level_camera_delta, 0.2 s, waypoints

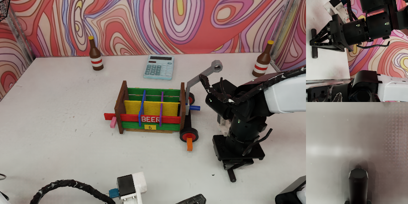R 188 482 273, 1 100 -2, 100 -1 2, 13. L 62 365 134, 73 2 68, 21 -96 -20, 30. Camera 495, -2 68 74, 100 3 0

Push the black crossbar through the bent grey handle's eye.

R496461500501502500487 L500500500500500500499
